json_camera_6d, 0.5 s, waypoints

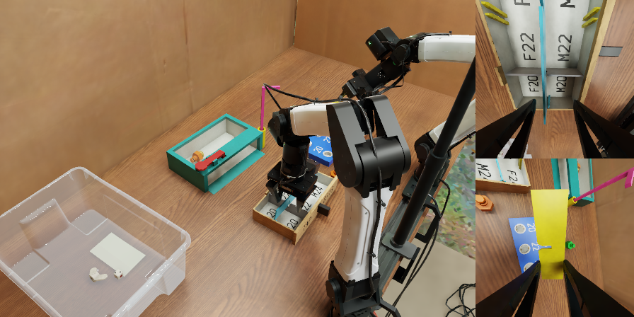R 312 -163 1113, -61 50 62, -55 -83 13, 33. L 127 110 940, 0 78 62, 82 36 -44, 55. Camera 779, 0 -75 -66
{"right": {"position": [0.312, -0.163, 1.113], "rotation": [-0.573, 0.259, -0.777, -0.545, -0.829, 0.126], "gripper": 0.033}, "left": {"position": [0.127, 0.110, 0.940], "rotation": [0.567, -0.511, 0.646, 0.824, 0.356, -0.442], "gripper": 0.055}}

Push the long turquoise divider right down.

{"right": {"position": [0.312, -0.163, 1.113], "rotation": [-0.571, 0.259, -0.779, -0.547, -0.828, 0.126], "gripper": 0.027}, "left": {"position": [0.116, 0.105, 0.945], "rotation": [0.567, -0.501, 0.653, 0.823, 0.365, -0.435], "gripper": 0.024}}
